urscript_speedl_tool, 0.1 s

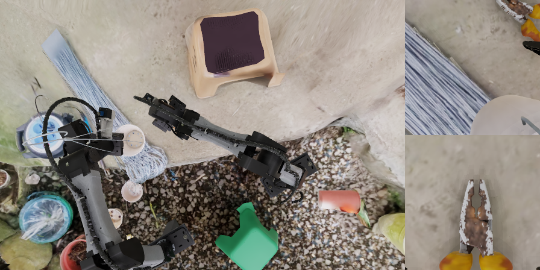R -143 944 125, -43 85 29, 57 1 82, 83. L -275 839 27, 20 92 35, 98 -18 -10, 9. Camera 982, 0 100 4, 100 0 0

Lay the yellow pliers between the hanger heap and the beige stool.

speedl(in_tool([-0.015, -0.001, 0.003, 0.01, -0.04, 0.03]), a=5) # right
rq_move(26) # right
speedl(in_tool([0.000, 0.000, 0.000, 0.00, 0.00, 0.00]), a=5) # left
rq_move(255) # left
